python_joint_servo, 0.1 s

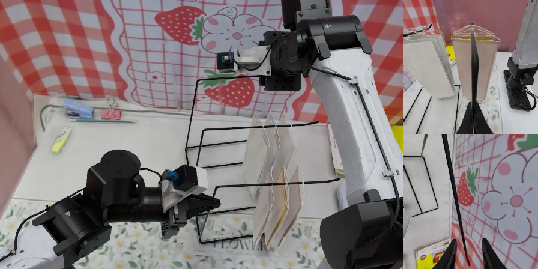R joints 12 98 109 -65 -6 -84, 413 -121 299, 55 23 -80, 81 7 58, 35. L joints -40 47 28 -2 36 15, 157 -33 221, 20 -94 -29, -98 -20 -4, 3. Camera -87 -29 803, 56 4 -83, 7 -100 0
right.servo_j([0.215, 1.702, 1.902, -1.137, -0.100, -1.464])
right.gripper.move(0.035)
left.servo_j([-0.698, 0.821, 0.497, -0.043, 0.633, 0.256])
left.gripper.move(0.003)

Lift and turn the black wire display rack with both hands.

right.servo_j([0.113, 1.765, 1.924, -1.192, -0.317, -1.621])
right.gripper.move(0.036)
left.gripper.move(0.000)
